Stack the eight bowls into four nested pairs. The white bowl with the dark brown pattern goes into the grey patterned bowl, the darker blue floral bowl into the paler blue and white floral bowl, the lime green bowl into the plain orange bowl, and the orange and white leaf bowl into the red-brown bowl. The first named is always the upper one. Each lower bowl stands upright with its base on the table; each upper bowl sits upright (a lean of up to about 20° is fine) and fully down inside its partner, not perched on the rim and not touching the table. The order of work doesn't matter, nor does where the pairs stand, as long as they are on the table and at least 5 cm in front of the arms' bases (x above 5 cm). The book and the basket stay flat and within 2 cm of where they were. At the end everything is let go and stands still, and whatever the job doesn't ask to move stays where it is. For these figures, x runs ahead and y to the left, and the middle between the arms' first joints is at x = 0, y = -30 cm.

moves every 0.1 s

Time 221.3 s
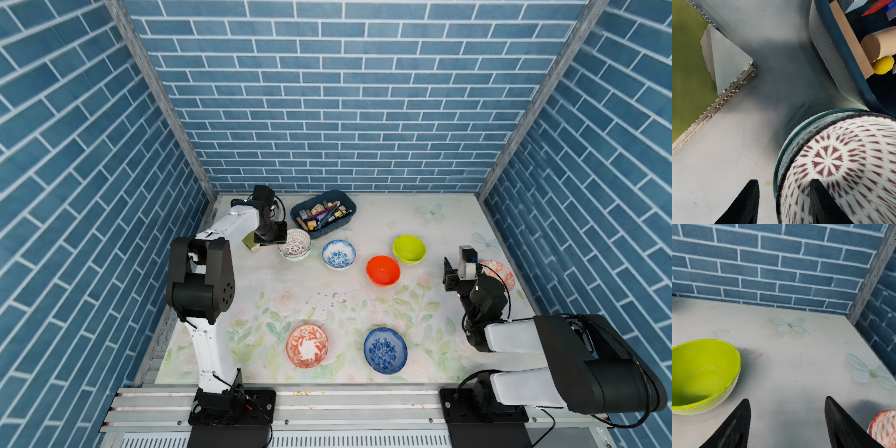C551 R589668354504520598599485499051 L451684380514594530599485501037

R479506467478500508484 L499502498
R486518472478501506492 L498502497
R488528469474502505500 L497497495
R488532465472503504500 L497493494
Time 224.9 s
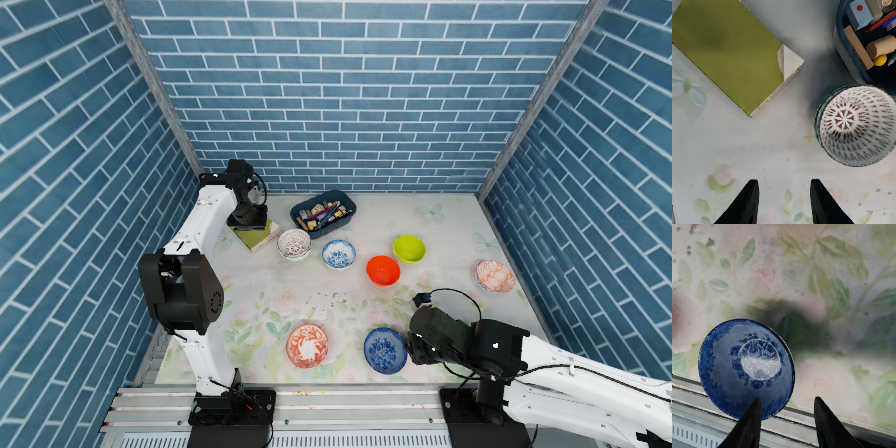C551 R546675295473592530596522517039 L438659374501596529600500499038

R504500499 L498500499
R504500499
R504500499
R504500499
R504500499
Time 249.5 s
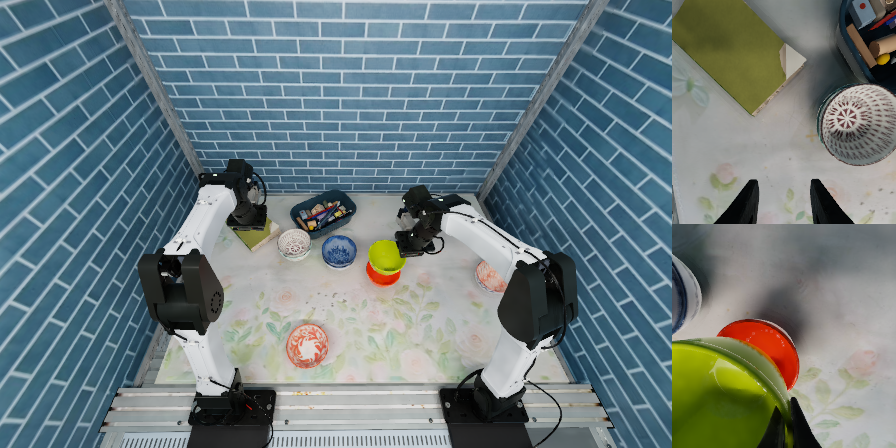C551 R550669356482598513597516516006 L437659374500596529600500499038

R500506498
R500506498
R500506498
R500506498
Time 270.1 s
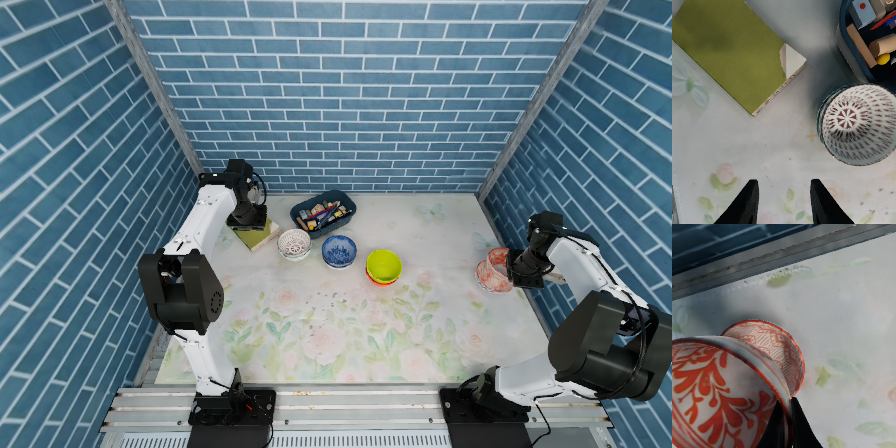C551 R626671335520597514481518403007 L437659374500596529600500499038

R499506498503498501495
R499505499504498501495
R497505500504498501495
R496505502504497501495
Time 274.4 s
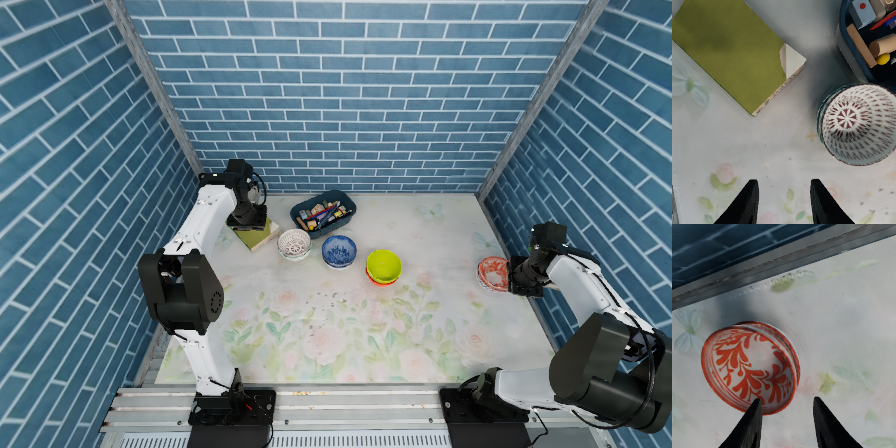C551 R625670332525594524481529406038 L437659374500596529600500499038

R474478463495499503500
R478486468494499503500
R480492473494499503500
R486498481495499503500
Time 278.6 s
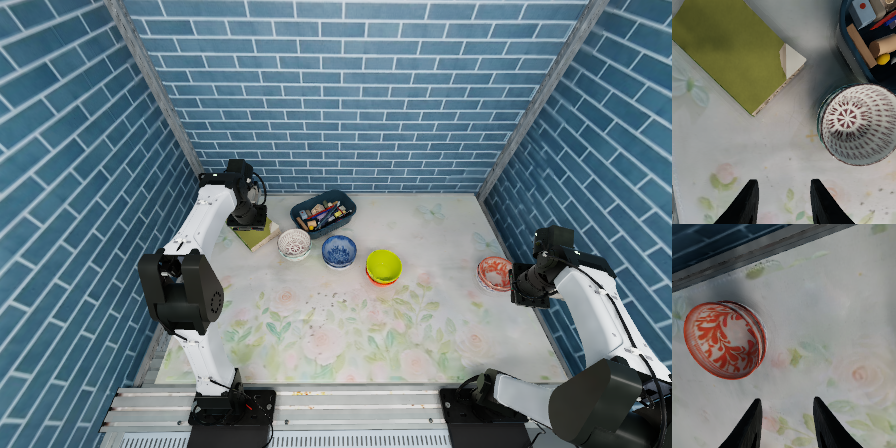C551 R618664322522595521481525405038 L437659374500596529600500499038

done
